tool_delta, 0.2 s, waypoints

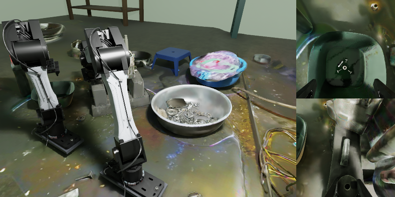R -268 403 866, -18 68 71, 94 -11 34, 29. L -512 390 873, -20 83 52, 93 -1 37, 88. Camera 565, 0 52 86, 100 0 0

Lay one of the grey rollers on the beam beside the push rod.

R498499502500501501494 L500500500500500500499
